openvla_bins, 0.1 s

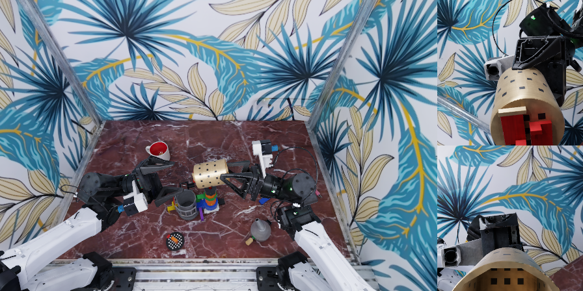R 18 70 580, -95 -30 -4, 6 -30 95, 65. L -114 85 573, 97 -16 -20, 23 90 38, 78. Camera 883, 1 -62 -78

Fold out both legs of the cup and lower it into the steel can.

128 128 128 128 128 128 139 128 128 128 128 129 127 212
